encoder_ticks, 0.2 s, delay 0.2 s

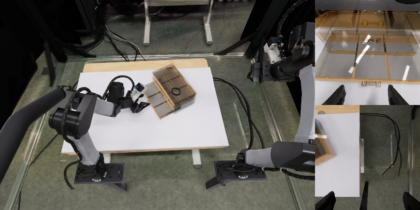R joints -12 77 99 -84 -7 -11, 275 -349 318, 47 2 -88, 1 -100 -2, 93. L joints -14 103 37 26 38 27, 353 112 53, 43 -75 -51, -86 -50 1, 62. Camera -148 36 842, 51 1 -86, -2 -100 -2
1907,2926,3169,1090,1968,1926,93,1883,3217,2467,2340,2480,2355,62

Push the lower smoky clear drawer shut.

1907,2926,3169,1090,1968,1926,93,1852,3304,2479,2415,2474,2347,61
